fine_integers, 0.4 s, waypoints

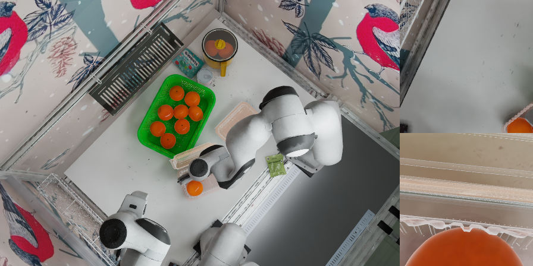R 267 119 49, 0 0 -100, -35 -94 0, 78. L 299 396 452, 0 -1 -100, 42 -91 1, 0. Camera 211 190 1523, 12 -14 -98, -74 -67 1
26713,11927,4928,30894,-5534,-44,7800,29898,39577,45247,30626,6722,59,0

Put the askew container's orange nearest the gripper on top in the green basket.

26657,11851,4932,30880,-5524,-45,7193,29895,39581,45233,30640,6694,61,0
